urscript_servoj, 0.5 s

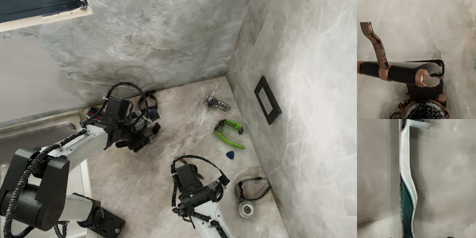R joints 50 93 49 -45 7 72, 183 -48 27, 11 -6 -99, -39 -92 2, 39. L joints 10 89 37 -14 22 38, 314 219 29, 44 -31 -85, -56 -83 1, 75. Camera 109 -14 864, 34 17 -93, 45 -89 0
servoj([0.8645, 1.6265, 0.8619, -0.7880, 0.1263, 1.2642]) # right
rq_move(149) # right
servoj([0.1669, 1.5543, 0.6533, -0.2514, 0.3832, 0.6691]) # left
rq_move(53) # left

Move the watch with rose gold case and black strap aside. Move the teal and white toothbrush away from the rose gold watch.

servoj([0.8526, 1.6903, 0.8513, -0.7039, 0.1653, 1.2838]) # right
rq_move(179) # right
servoj([0.1527, 1.5870, 0.6358, -0.1722, 0.3715, 0.6522]) # left
rq_move(86) # left
